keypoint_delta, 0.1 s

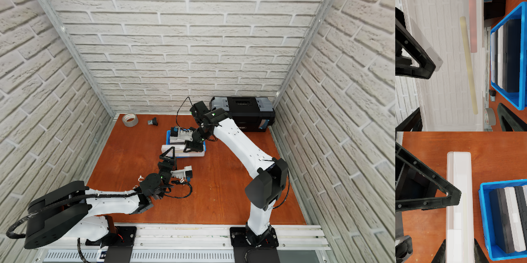R -48 565 358, -56 83 -1, -2 0 100, 26. L -106 599 346, 26 1 97, -2 100 -1, 87. Camera 800, 1 78 63, 100 -1 0

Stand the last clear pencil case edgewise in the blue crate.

R500507528501500523501500470 L482500477499521486491532511
